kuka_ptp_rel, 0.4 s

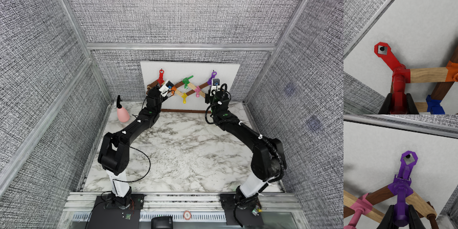R joints 20 98 76 20 23 -6, 526 -183 340, 100 -6 -2, -6 -99 14, 19. L joints -23 105 83 22 -21 43, 544 131 340, 100 -6 0, -4 -73 -68, 19. Camera -124 59 886, 64 0 -77, 0 -100 0

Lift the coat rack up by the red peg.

R: PTP_REL {A1 -0.09, A2 0.57, A3 0.73, A4 -0.19, A5 -0.10, A6 0.00}
R: GRIP(0.0)
L: PTP_REL {A1 0.17, A2 0.60, A3 0.83, A4 -0.27, A5 0.17, A6 -0.01}
L: GRIP(5.6)
